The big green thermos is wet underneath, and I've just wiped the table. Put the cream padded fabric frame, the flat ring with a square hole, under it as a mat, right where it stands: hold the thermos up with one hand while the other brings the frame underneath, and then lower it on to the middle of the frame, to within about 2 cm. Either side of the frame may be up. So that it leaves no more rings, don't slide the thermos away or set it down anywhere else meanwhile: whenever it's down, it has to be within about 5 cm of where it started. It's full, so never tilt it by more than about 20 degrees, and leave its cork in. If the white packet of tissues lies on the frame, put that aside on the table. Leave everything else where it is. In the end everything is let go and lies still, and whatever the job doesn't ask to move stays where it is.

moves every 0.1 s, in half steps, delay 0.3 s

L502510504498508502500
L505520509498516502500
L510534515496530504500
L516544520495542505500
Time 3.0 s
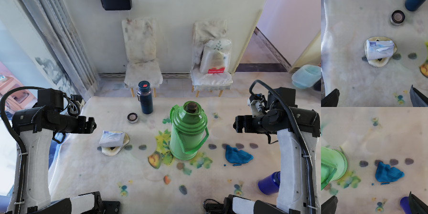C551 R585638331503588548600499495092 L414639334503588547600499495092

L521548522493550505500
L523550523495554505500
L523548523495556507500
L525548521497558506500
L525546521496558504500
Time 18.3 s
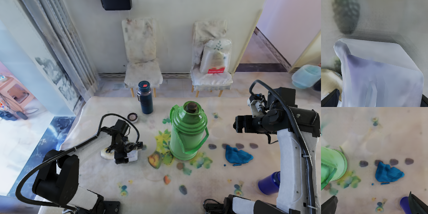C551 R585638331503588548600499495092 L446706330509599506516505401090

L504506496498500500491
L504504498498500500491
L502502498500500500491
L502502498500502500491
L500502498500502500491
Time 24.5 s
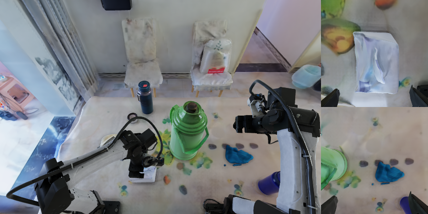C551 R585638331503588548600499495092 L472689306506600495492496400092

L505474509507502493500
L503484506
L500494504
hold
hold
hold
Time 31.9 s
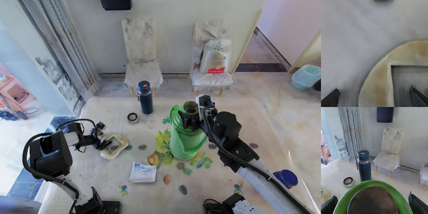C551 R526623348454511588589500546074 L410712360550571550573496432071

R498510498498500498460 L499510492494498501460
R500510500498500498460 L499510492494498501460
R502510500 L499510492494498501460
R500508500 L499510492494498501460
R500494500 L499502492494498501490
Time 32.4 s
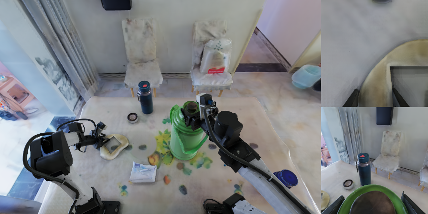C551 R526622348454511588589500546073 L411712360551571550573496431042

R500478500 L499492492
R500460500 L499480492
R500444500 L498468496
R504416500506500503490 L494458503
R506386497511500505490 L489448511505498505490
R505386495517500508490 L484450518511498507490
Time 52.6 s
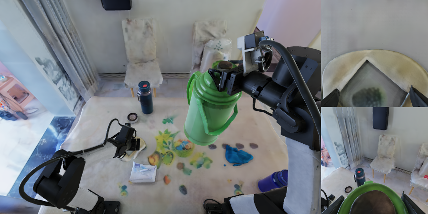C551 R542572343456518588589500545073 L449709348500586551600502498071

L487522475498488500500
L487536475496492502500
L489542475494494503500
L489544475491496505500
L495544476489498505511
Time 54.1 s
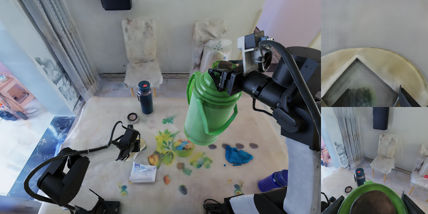C551 R542572343456518588589500545073 L453711348500584554600501499062

L522518499496506502500
L522518497496506502500
L524518497496506502500
L524518497496506502500
L524518497496506502500
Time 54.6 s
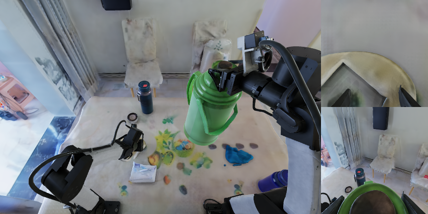C551 R542572343456518588589500545073 L458711349502584555600501495062

L524518497496506502500
L524518497496508502500
L524520497496508502500
L524520497496508504500
L526520495496508504500
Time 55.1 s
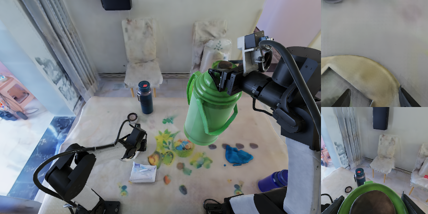C551 R542572343456518588589500545073 L463710349505583555600500490062

L526520495496508504500
L524520495496508504500
L522520497496508504500
L522520497498510504500
L524520495498510502500
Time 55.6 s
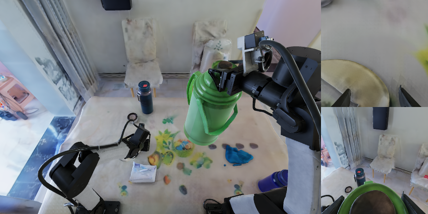C551 R542572343456518588589500545073 L468711350508583555599500486062

L523522493496510504500
L525522493496510504500
L526522495496510502500
L525522493496510502500
L525522493496510502500
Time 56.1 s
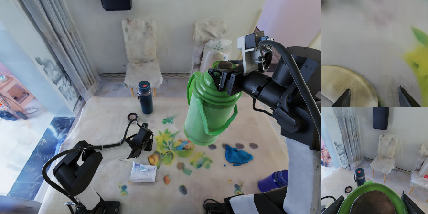C551 R542572343456518588589500545073 L473710351511582556598501481062

L527524491496510502500
L527524491496510502500
L527524491496510502500
L527522491496510502500
L527522491496512502500
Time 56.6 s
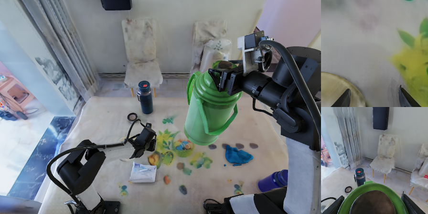C551 R542572343456518588589500545073 L477710351514581557597501476062

L527522491496512502500
L527524491496512502500
L529524491496512502500
L527526489496512502500
L529526489496510502500
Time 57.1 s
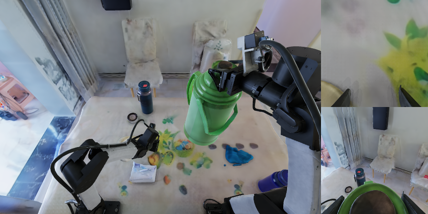C551 R542572343456518588589500545073 L482710351517580558596501471062

L527526489496510504500
L529524491496510502500
L525524491496512502500
L525524491496512502500
L527526489496512502500
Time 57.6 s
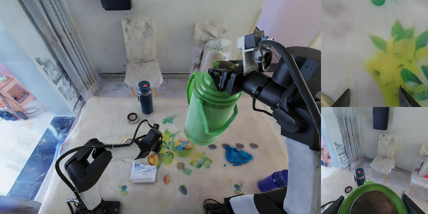C551 R542572343456518588589500545073 L487710351520579558594501466062

L529526487496512502500
L529526487496512502500
L529526489496512502500
L529526489496512502500
L527526489496512502500
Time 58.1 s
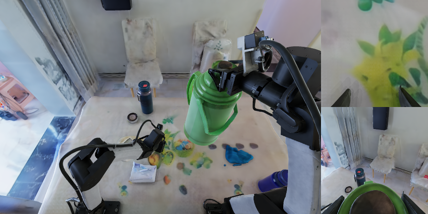C551 R542572343456518588589500545073 L492710351524578558592501461062

L527526487496512502500
L527526487496512502500
L529528487496512502500
L529528487496512502500
L529528487496512504500
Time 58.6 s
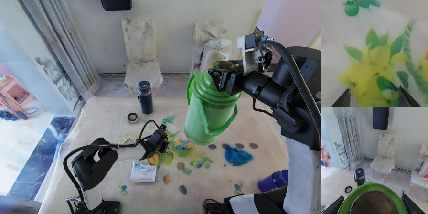C551 R542572343456518588589500545073 L497710351528576558590501456062

L529528487496512502500
L529526489496512502500
L527528487496512502500
L527528487496512502500
L528530485496512502500
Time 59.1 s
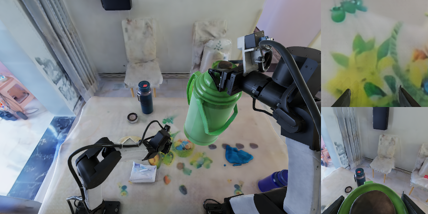C551 R542572343456518588589500545073 L502710351532575558587501451062

L528530485496512502500
L528530485496512502500
L527528487496512502500
L527528487496512502500
L529528487496512502500
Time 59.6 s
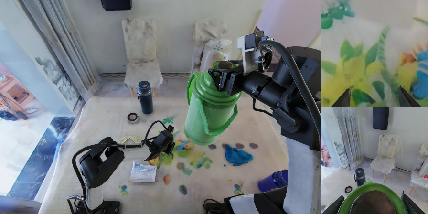C551 R542572343456518588589500545073 L507710350535574558585501447062

L528530485496512502500
L528530485496512502500
L518530486496510502500
L518530486496510502500
L518532486496510504500
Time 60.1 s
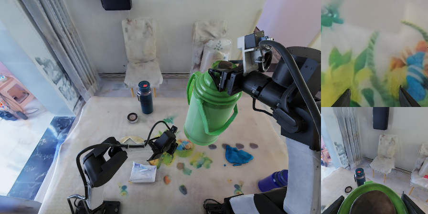C551 R542572343456518588589500545073 L512710350539572557582501443062

L518532484495510505500
L520532484494510503500
L520530486496510502500
L518532486496510502500
L514532486495508505500
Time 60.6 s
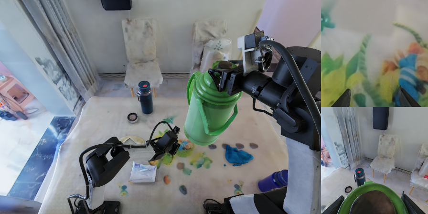C551 R542572343456518588589500545073 L515710350541571557580501440062

L509532487495506505500
L507530487495506505500
L502532486495504505500
L502532486493504505500
L502534486493504505500
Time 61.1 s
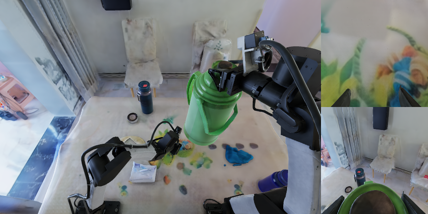C551 R542572343456518588589500545073 L517710350543570556579501438062

L503528488495504505500
L501516492
L500506496
L500506496
L498506496
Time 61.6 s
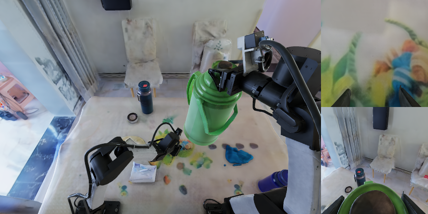C551 R542572343456518588589500545073 L517713348543572554578501437062

L498506498
L498506498
L498506498
L498506498
L498506498
L498506498
L498506498
L474494501498500500491
L450484506498500500491
L424472507498500500481
L405462511500498500485
L415456514502498498493
L421452513
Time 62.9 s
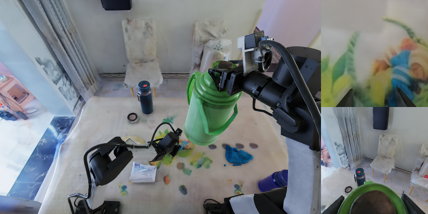C551 R542572343456518588589500545073 L514713348543574552576501435046

L421448511505500493500
L413452512505500493500
L411456512505500493500
L411462510504502496500
L410466508504502496500
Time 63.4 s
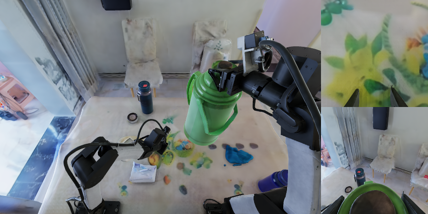C551 R542572343456518588589500545073 L496710350541576551577501437039

L436468505505502495500
L436468503505502495500
L428470502505504495500
L410468507505502495500
L436470503505502495500
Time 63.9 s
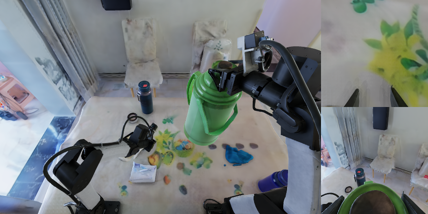C551 R542572343456518588589500545073 L481708352540576550578501437039

L441472495505504495500
L432478488505504495500
L416478486505502495500
L419482475507502495500
L425486462507504495500
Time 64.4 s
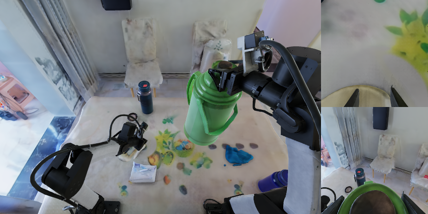C551 R542572343456518588589500545073 L466707353540577549578500437039

L439490459507506495500
L449494462507506495500
L460496464509504495500
L466496466508504497500
L478500480510502497500
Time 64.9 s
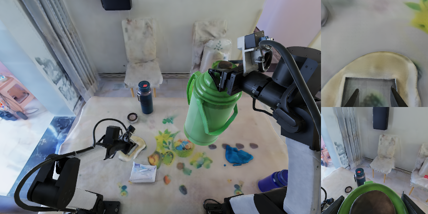C551 R542572343456518588589500545073 L451708347540577549578499438039

L487502493510502497500
L491506495508500497500
L493512493
L493516493
L493512493
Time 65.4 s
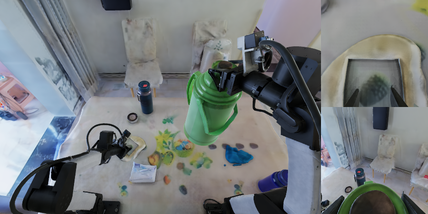C551 R542572343456518588589500545073 L447710343542576550577500436039

L493512495
L493512495
L493512493
L491510489
L490510485
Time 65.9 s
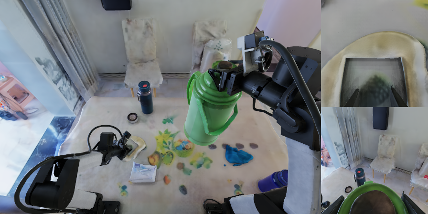C551 R542572343456518588589500545073 L447713344542575551577501436039

L490510485
L490510485
L490510485
L490510487
L490510487496498500537
L493510489496498500537
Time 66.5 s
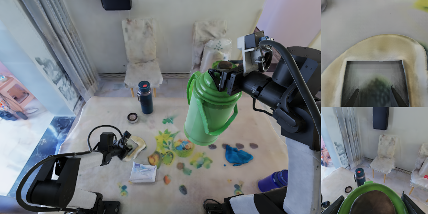C551 R542572343456518588589500545073 L447713344543574552576501435039

L489510493496496502518
L500500500500500500500
hold
hold
hold
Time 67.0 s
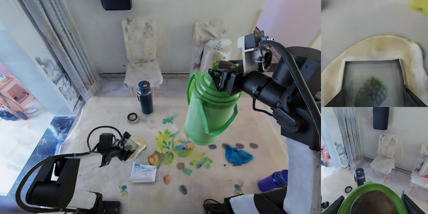C551 R542572343456518588589500545073 L448712343546573551575499434074

hold
L500502500
L500502500500500500506
L500502500500500500506
L500502500500500500505
L500502500500500500505
L500498500500500500505
L500494500500500500505
L500490500500500500505
L500484500500500500505
L500480502502500500505
L501476506502500500505
L501472510
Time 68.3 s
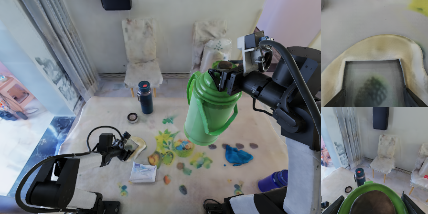C551 R542572343456518588589500545073 L448712343546573551575499434075

L502466514
L502462518508498499500
L503458522510498499500
L503460526510498497500
L503462528512498497500
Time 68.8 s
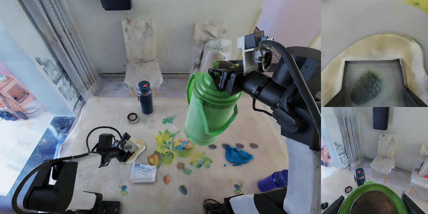C551 R542572343456518588589500545073 L447712340545575548575497434075

L503462530512498497500
L503462530512498497500
L503462530512498497500
L503462530512500497500
L503468526512500499500
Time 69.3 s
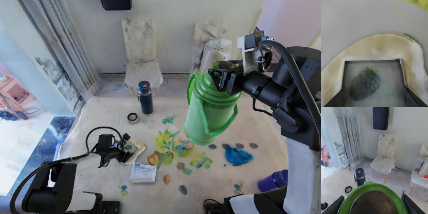C551 R542572343456518588589500545073 L447712339545576547575496434075

L504480516508500499500
L503492506
L500496504
L500496504
L502496504
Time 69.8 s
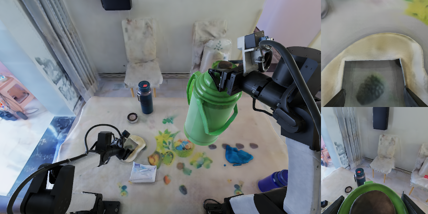C551 R542572343456518588589500545073 L447708342545573550576498435075

L500496504
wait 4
L521500510500504500500
L543500519
L566504527498506500500
L573518524492506501500
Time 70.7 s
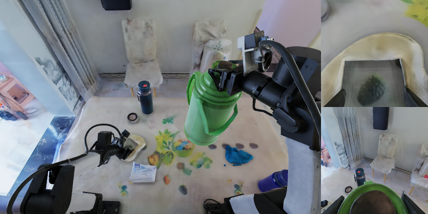C551 R542572343456518588589500545073 L448707343546573552575499434075

L556524516490502501500
L556522514490500501500
L564522511492500503500
L557520507492500503500
L559522503492500503500
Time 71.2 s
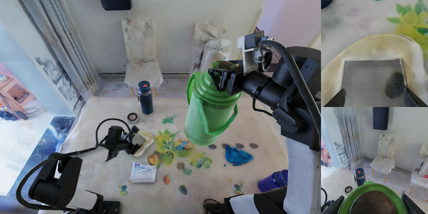C551 R542572343456518588589500545073 L461705350549571550571500429075

L564522500492500503500
L568524498492502503500
L570524492492500503500
L571524490492500503500
L567524488492500503500
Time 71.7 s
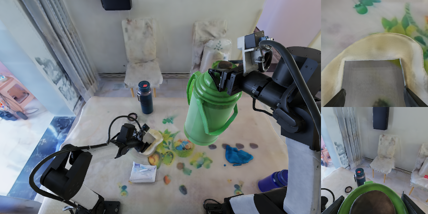C551 R542572343456518588589500545073 L477705351552571547567500426075

L569524488495500505500
L571524488495498505500
L567526486495498505500
L567528486493498505500
L569530486493498507500
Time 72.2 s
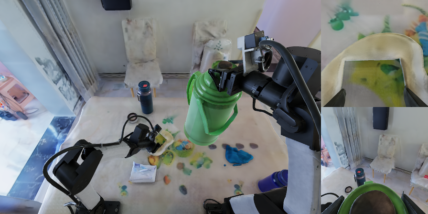C551 R542572343456518588589500545073 L493705349554571545564500423075

L555530488493498507500
L554532484493498507500
L558534483493498507500
L550536482493498507500
L554536480493500509500
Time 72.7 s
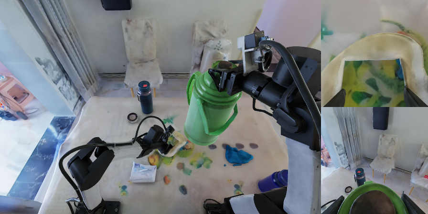C551 R542572343456518588589500545073 L509704348557570543561499421075

L558538481493498509500
L547536486495498509500
L533540486495498509500
L521544489495496509500
L513552492495496509500
